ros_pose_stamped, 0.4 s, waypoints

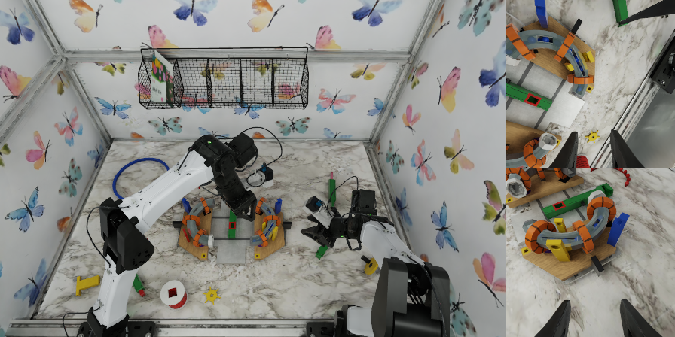R 283 -229 107, 39 67 -63, 87 -50 1, 51. L 267 -44 206, -16 -36 -92, -79 -51 34, 33. Camera -122 -60 883, 63 0 -78, 0 -100 0
right_pose: {position: {x: 0.2829, y: -0.2288, z: 0.1074}, orientation: {x: -0.782, y: -0.453, z: -0.373, w: 0.213}}
right_gripper: {position: 0.0508}
left_pose: {position: {x: 0.2672, y: -0.0443, z: 0.2059}, orientation: {x: 0.869, y: -0.451, z: 0.012, w: 0.203}}
left_gripper: {position: 0.0326}

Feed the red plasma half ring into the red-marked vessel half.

right_pose: {position: {x: 0.2828, y: -0.2288, z: 0.1074}, orientation: {x: -0.782, y: -0.452, z: -0.373, w: 0.213}}
right_gripper: {position: 0.0514}
left_pose: {position: {x: 0.4026, y: 0.0409, z: 0.1444}, orientation: {x: 0.966, y: -0.233, z: 0.068, w: 0.086}}
left_gripper: {position: 0.0330}
